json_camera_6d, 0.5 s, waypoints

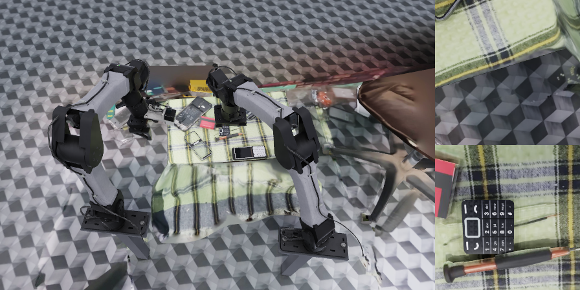R 43 -73 1128, 1 33 94, 100 -6 1, 57. L -217 -54 1070, 24 56 79, -21 83 -52, 70. Camera 1015, 0 -52 -86
{"right": {"position": [0.043, -0.073, 1.128], "rotation": [-0.066, -0.940, 0.334, 0.998, -0.065, 0.015], "gripper": 0.057}, "left": {"position": [-0.217, -0.054, 1.070], "rotation": [0.948, 0.038, -0.317, -0.206, 0.830, -0.518], "gripper": 0.070}}

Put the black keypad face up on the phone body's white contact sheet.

{"right": {"position": [0.026, -0.070, 1.142], "rotation": [-0.059, -0.941, 0.334, 0.998, -0.054, 0.025], "gripper": 0.056}, "left": {"position": [-0.263, -0.057, 1.044], "rotation": [0.962, -0.172, -0.214, 0.035, 0.849, -0.528], "gripper": 0.070}}
